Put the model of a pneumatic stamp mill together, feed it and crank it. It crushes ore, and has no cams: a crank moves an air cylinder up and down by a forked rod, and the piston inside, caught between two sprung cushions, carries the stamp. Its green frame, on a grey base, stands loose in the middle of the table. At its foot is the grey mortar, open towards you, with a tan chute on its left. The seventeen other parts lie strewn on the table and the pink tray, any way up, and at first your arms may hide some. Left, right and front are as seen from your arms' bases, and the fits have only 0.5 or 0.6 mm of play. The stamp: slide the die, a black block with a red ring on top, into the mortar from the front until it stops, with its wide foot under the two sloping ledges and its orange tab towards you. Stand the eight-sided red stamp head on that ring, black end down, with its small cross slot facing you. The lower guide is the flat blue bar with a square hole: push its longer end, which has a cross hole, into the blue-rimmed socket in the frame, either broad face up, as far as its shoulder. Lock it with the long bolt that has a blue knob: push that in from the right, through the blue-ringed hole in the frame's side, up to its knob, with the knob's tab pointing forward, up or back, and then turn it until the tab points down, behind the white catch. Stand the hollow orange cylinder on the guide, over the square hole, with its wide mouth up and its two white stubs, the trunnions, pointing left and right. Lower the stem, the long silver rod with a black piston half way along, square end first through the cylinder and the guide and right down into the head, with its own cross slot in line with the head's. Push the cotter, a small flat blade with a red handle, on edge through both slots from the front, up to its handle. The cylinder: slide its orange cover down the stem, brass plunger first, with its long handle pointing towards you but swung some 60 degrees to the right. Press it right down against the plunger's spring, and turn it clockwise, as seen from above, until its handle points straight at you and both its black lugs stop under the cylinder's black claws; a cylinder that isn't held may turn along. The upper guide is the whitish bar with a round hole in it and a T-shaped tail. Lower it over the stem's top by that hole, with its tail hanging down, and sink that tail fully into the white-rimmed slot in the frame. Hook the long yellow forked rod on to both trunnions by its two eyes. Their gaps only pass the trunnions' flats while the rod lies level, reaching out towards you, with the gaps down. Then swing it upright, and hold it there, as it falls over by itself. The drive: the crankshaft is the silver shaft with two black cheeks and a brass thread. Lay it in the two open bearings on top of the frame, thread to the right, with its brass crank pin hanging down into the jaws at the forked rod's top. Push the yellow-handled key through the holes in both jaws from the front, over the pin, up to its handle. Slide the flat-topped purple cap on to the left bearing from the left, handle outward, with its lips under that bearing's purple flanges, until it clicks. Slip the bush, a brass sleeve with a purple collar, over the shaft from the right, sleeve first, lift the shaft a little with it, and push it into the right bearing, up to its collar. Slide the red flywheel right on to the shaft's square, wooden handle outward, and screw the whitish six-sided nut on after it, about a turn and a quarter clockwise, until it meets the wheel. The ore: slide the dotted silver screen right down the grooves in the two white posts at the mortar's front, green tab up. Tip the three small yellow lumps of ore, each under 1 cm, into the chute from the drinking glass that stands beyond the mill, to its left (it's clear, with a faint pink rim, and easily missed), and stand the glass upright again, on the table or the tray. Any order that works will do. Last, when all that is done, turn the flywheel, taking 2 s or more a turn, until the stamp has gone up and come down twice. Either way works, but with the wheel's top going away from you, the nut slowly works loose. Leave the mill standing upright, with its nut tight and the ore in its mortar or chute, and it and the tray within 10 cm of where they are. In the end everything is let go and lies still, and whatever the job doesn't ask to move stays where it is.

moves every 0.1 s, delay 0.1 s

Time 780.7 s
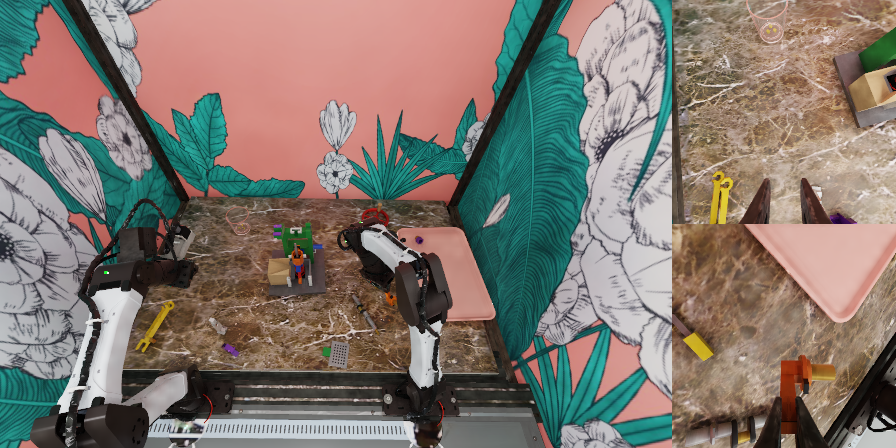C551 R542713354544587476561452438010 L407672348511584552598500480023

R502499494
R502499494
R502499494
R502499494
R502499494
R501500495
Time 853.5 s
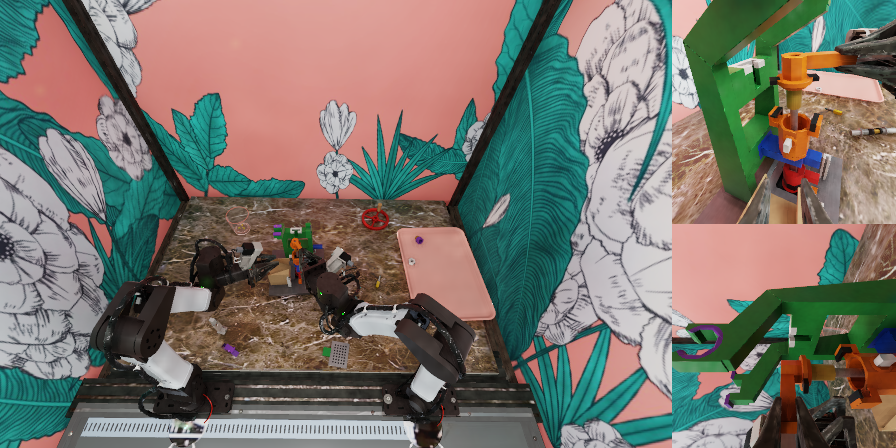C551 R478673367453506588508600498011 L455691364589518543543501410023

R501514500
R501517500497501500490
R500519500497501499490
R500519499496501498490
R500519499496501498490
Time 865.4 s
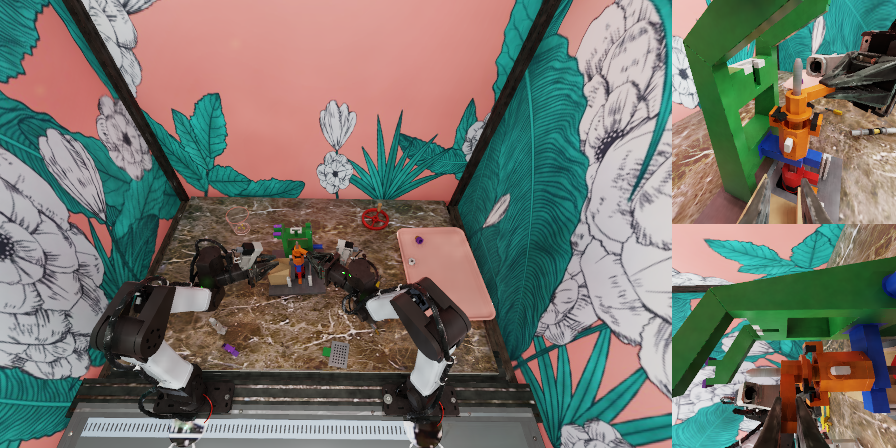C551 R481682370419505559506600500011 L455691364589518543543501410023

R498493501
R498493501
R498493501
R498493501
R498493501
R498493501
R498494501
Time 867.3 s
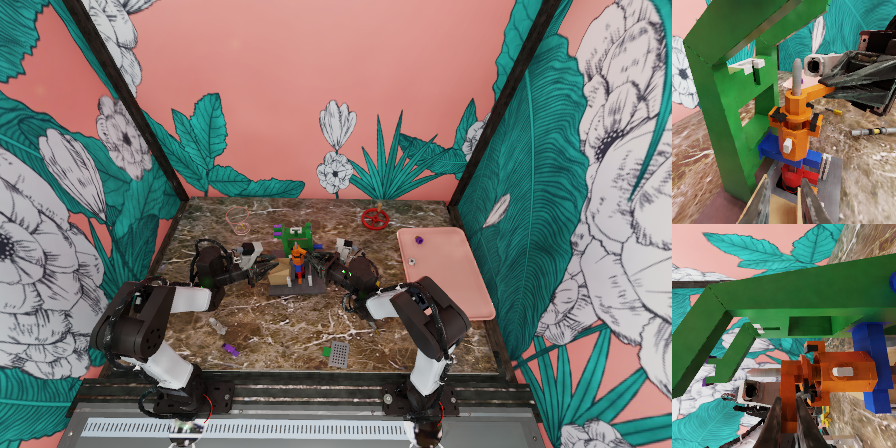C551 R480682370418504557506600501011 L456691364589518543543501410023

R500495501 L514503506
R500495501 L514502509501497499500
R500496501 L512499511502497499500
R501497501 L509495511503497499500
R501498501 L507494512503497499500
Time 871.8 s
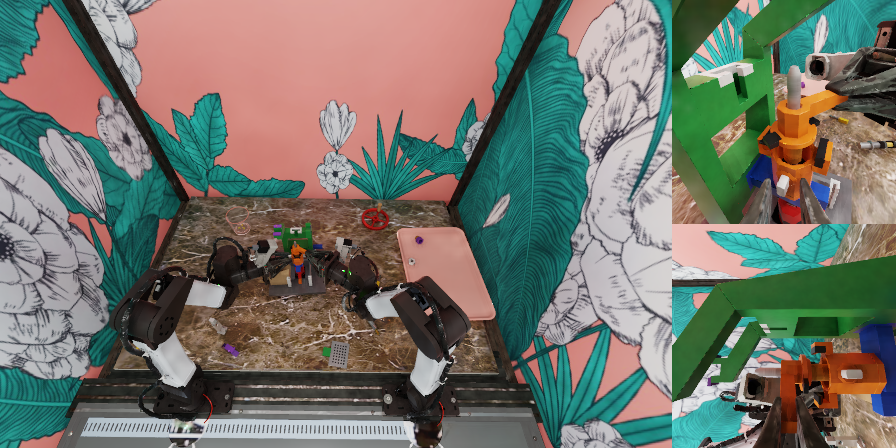C551 R480680370417503556505600502011 L465693368588517544544501410021

L500500500500500500495
L500500500500500500495
L500500500500500500495
L500500500500499500495
L500500500500500500495
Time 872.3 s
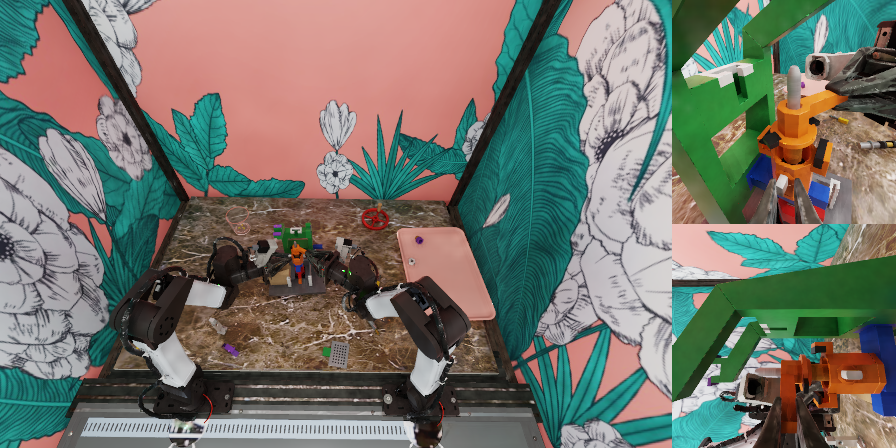C551 R480680370417503556505600502011 L465693368588517544544501410014

L500500500500500500495
L500500500500500500508
hold
hold
hold
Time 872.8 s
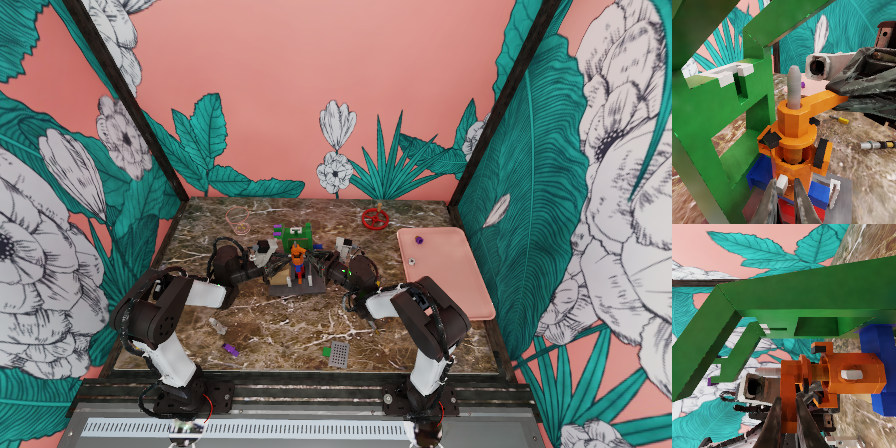C551 R480680370417503556505600502011 L465693368588517544544501410014

R500503500499500499490
R500505500
R500507500499500497490
R500509500498500497490
R500511500498499496490
R500512500497499496490
R500512500497499497490
R499510499497499497490
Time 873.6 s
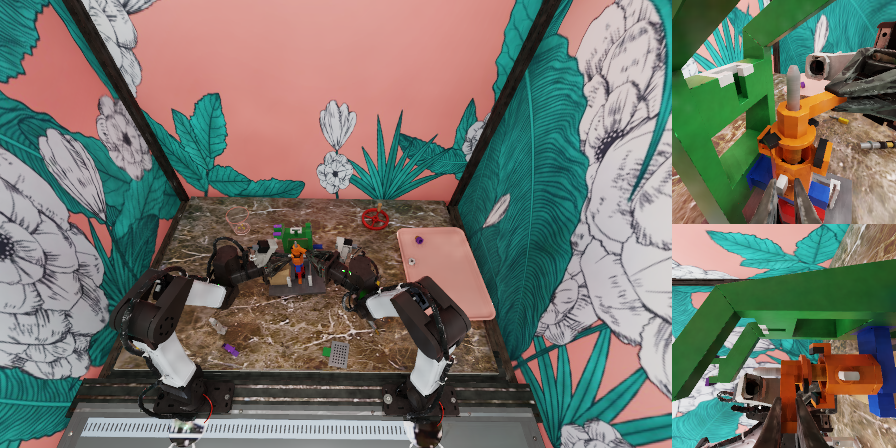C551 R480681370418504556506600503011 L465693368588517544544501410014

R499510499497499498490
R499510499497499498490
R499510499497499498490
R499509499497499498490
R499510499497499498490
R499509499497499498490
R499509499497499498490
R500509500497499498490
R500509500497500498490
R500508500497500498490
R499508500497500498490
R499508499497499498490
R499507499
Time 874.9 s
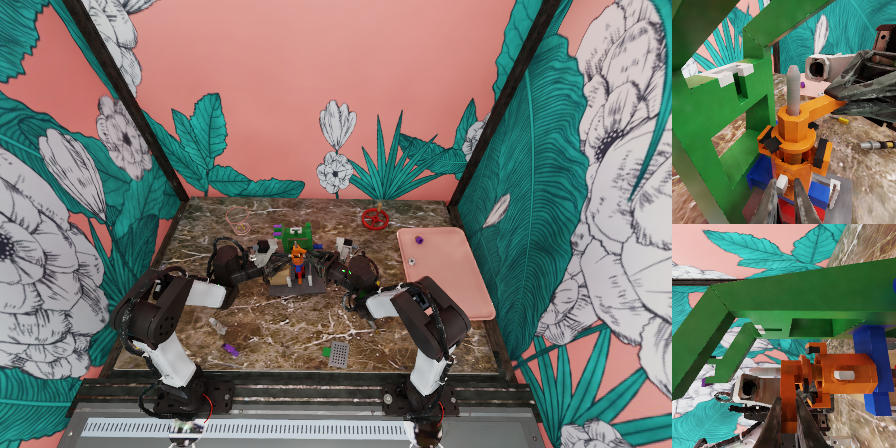C551 R480681370417505556507600502011 L465693368588517544544501410014

R499507499
R499506499
R499506499
R499506499
R499506499
R499506500
R499505500
R500504500
R500503500
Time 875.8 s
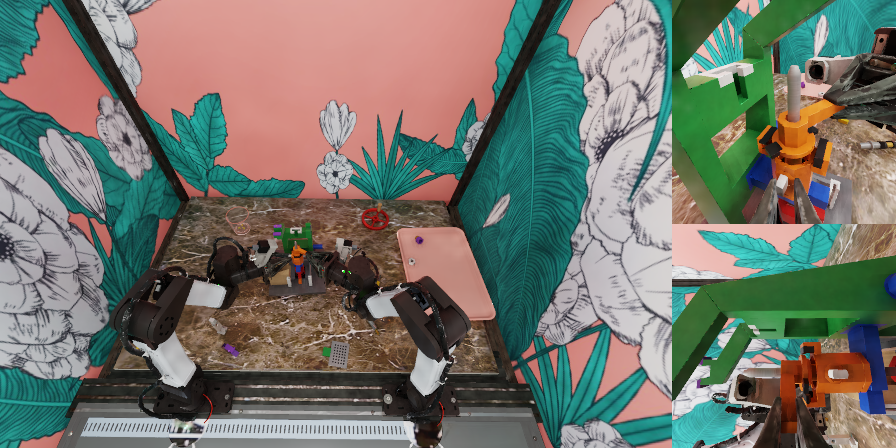C551 R480682370418506556508600500011 L465693368588517544544501410014

R500503500
R500503500
R500503500
R500503500
R500503500
R500503500
R500503500
R500503500
R499502500
R500504500
R500506500
R500507500
R500508500
R500508500
R500508500
R500507500
R500507500
R500505499
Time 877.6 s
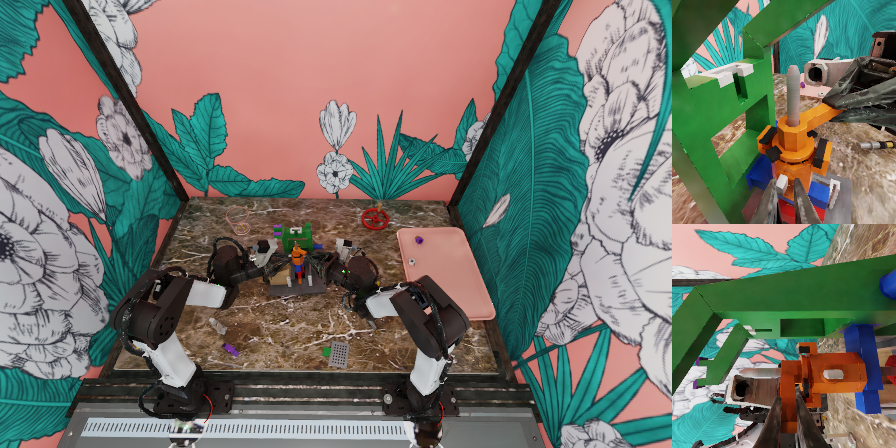C551 R480683370417507556508600500011 L465693368588517544544501410014

R500504499
R500504499
R500505499
R500505499
R500505499
R500505499
R500504499
R500504499
R500504499
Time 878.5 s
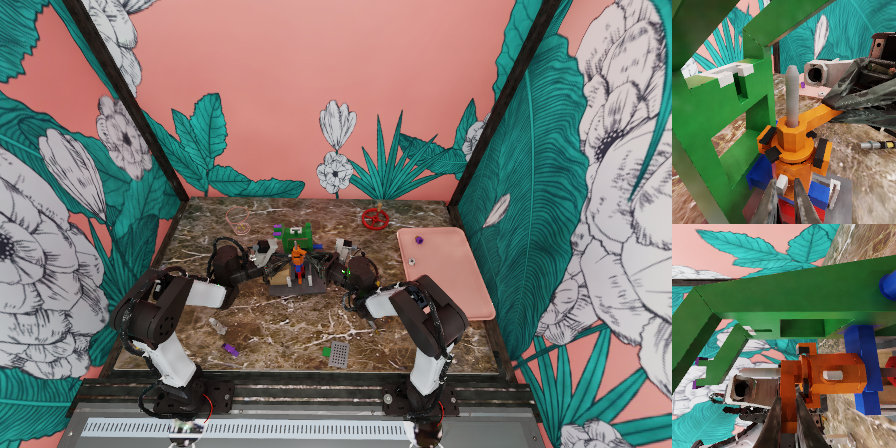C551 R480683370417506556508600500011 L465693368588517544544501410014

R500504499
R500505499
R501507499
R501506499
R501506499
R501506499
R501506499
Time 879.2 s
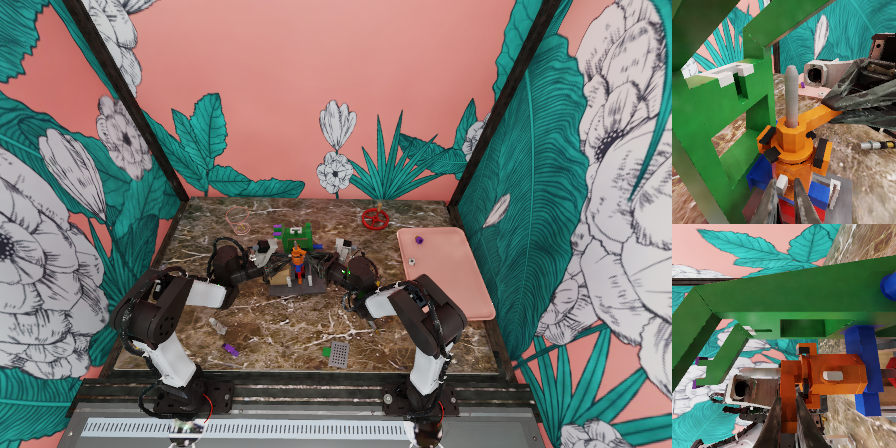C551 R480683370417506556508600501011 L465693368588517544545501410014

R501506499
R501506499
R501506499
R501506499
R501506499
R501505499
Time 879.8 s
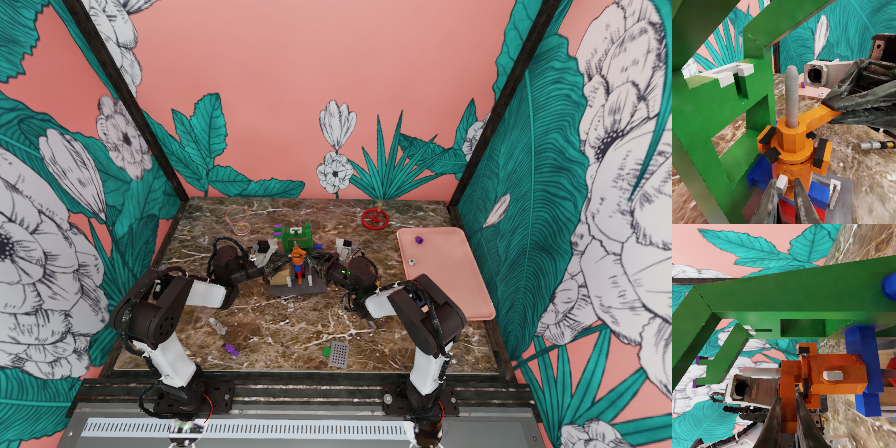C551 R480684370417505556507600501011 L465693368588517544545501410014

R501505499
R500505499
R500505499
R500505499
R500505499
R500505499
R500504499
R500504499
R500504499
R500504499
R500503500
R500503500
R500503500
R500503500
R500503500
R500503500
R500503500
R500499499500503500490
R499496498500506501490
R498494496500512502490
R499494495500519502490
R499494495500524502490
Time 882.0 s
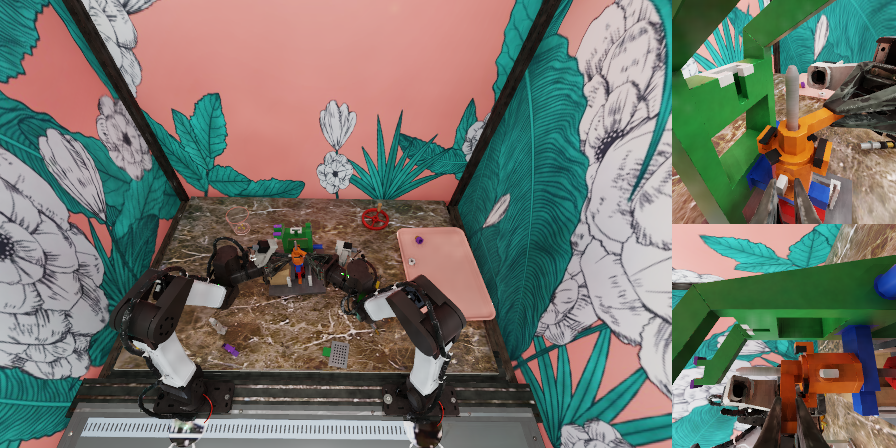C551 R480684370421505560508600501011 L465693368588517544545501410014

R499493495499526503490
R497500497498528501490
R496507499497528500490
R497507501497521500490
R496509501497521499490
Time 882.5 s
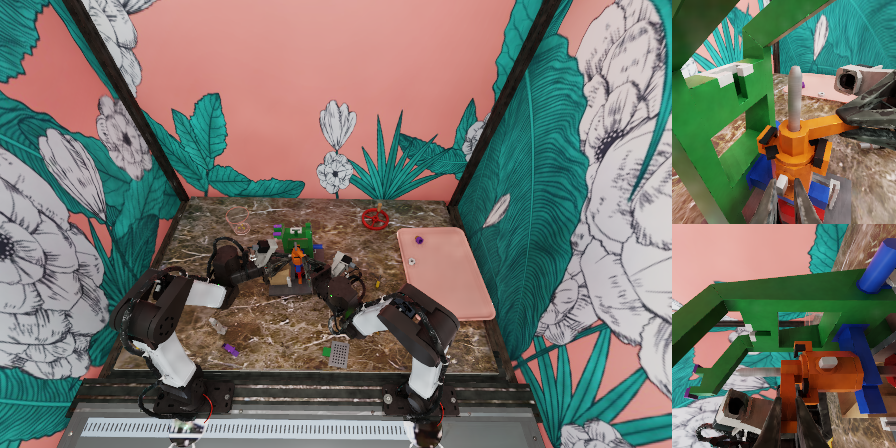C551 R478684367443505582508600499010 L465693368588517544544501410014

R496510500496522498490
R495508499497526498490
R496507499497528498490
R496505499498528499490
R497504499498528499490
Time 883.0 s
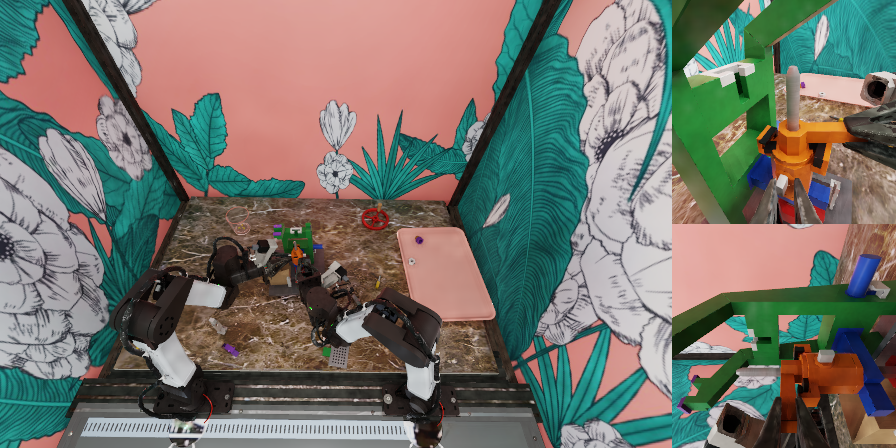C551 R476684366468505595507600497011 L465693368588517544545501411014

R497502499498527500490
R498501499498526500490
R499501500498523500490
R499502500499521500490
R500502500499518500490
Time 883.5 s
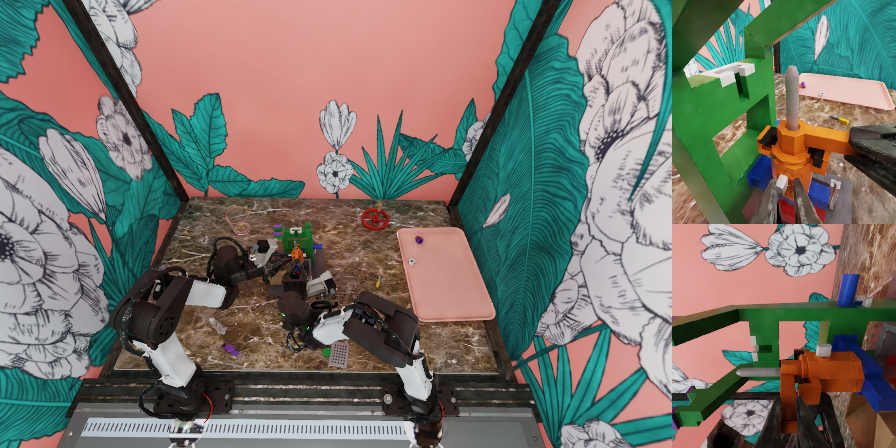C551 R474684365498505600505600495011 L465693368588517544545501411014

R500502500499515500490
R501502500499511500490
R501502500499508500490
R501502499499506500490
R501502499499505500490
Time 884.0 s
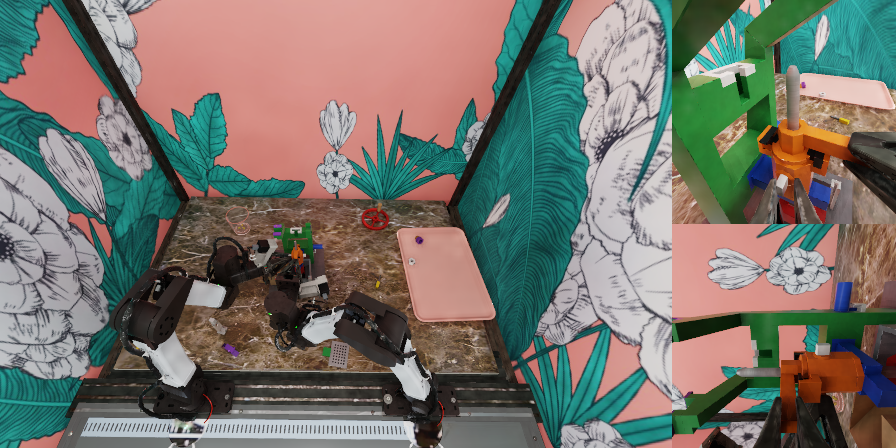C551 R473684364510505599504600494011 L465693368588517544545501411014

R501502499499504500490
R501502500500504500490
R501502500500504500490
R501502499500504500490
R501502499500504499490
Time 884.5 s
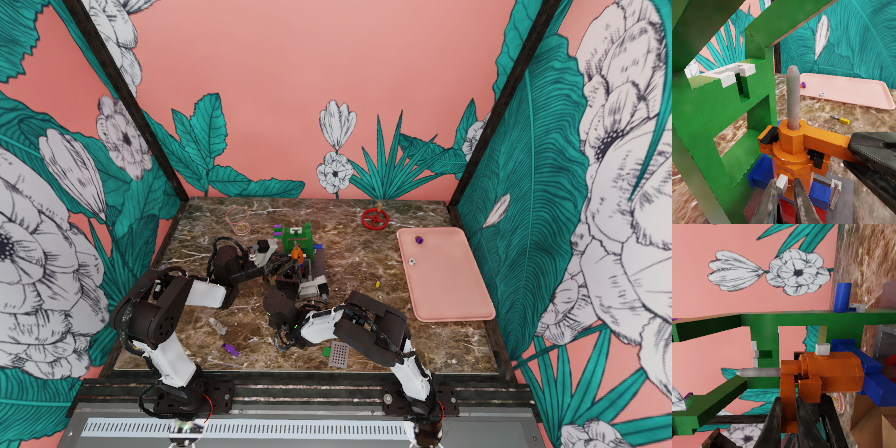C551 R473684364511505599504600494010 L465693368588517544545501411014

R501502499499503499490
R501502499499503499490
R501502500499503499490
R501502499499503499490
R501502499499503499490
R501502499499503499490
R501502499499503499490 L500500500500500500514
R501502499499503499490 L500500500500500500508
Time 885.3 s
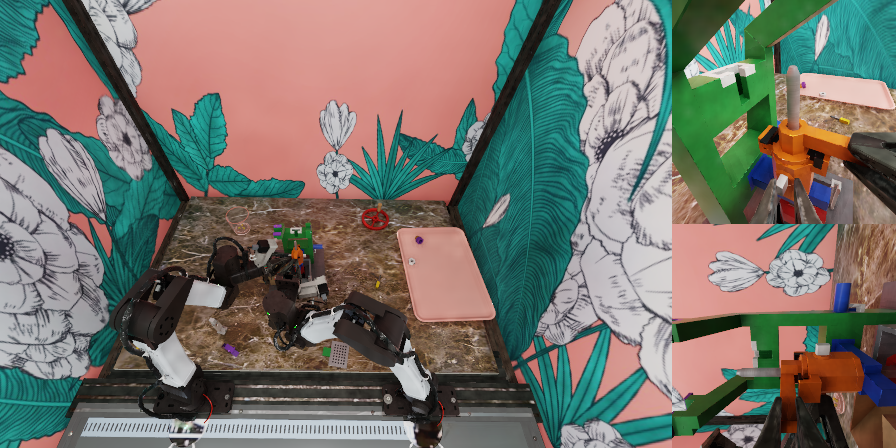C551 R473684364512505599504600494010 L465693368588517544545501411016

R501502500
hold
hold
hold
hold
